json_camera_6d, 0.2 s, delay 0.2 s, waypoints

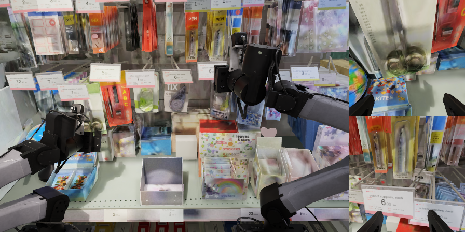R 149 -129 718, -12 -42 90, 99 -8 10, 60. L -299 65 849, 3 -14 99, 100 7 -2, 92. Camera 609, -1 -92 -39
{"right": {"position": [0.149, -0.129, 0.718], "rotation": [-0.026, -0.903, -0.429, 0.992, -0.076, 0.098], "gripper": 0.060}, "left": {"position": [-0.299, 0.065, 0.849], "rotation": [0.070, -0.987, -0.144, 0.997, 0.073, -0.018], "gripper": 0.092}}

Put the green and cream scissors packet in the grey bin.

{"right": {"position": [0.137, -0.207, 0.690], "rotation": [-0.001, -0.866, -0.500, 0.999, -0.020, 0.032], "gripper": 0.060}, "left": {"position": [-0.303, 0.041, 0.846], "rotation": [-0.008, -0.965, -0.263, 1.000, -0.010, 0.007], "gripper": 0.092}}
